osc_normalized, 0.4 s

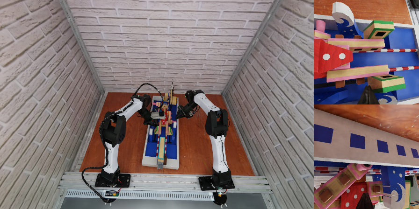R 395 -91 101, -28 64 -72, -93 -36 4, 0. L 317 59 121, -28 -58 -76, -96 13 25, 0. Camera -118 50 890, 63 1 -78, 2 -100 1

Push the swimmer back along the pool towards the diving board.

[0.000, 0.000, 0.000, 0.000, 0.000, 0.000, 1.00, -0.074, 0.007, 0.004, 0.002, -0.007, -0.036, 1.00]
